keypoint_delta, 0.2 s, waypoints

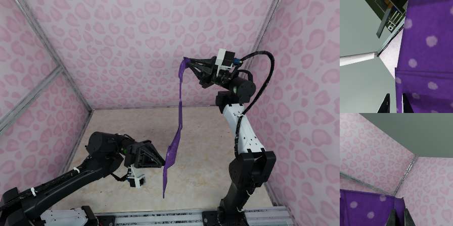R 66 237 445, -91 -41 11, 32 -49 81, 11. L -37 403 170, 85 -17 -49, 48 64 61, 15. Camera 832, -1 74 67, 100 2 0

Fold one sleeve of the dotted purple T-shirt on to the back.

R502499502503495513496508496 L498509495510516513491491487
